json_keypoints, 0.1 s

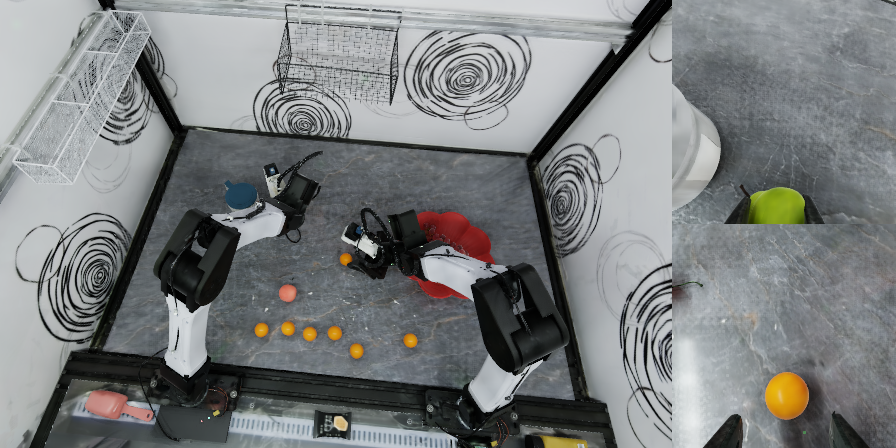R 329 -31 56, 18 70 -69, 96 -27 -3, 49. L 480 193 50, 64 37 -68, 49 -87 -1, 29. Camera -38 4 896, 48 3 -88, 9 -100 2
{"right": {"points": [307.5, -114.9, 138.7, 295.7, -21.5, 56.6, 362.1, -40.3, 54.6]}, "left": {"points": [402.9, 149.1, 131.4, 491.5, 171.8, 50.0, 467.5, 214.6, 50.5]}}

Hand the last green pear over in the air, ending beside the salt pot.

{"right": {"points": [311.4, -97.6, 106.1, 300.3, -4.0, 24.2, 366.9, -22.9, 22.9]}, "left": {"points": [413.5, 155.5, 104.8, 498.0, 184.8, 23.1, 481.8, 213.6, 23.4]}}
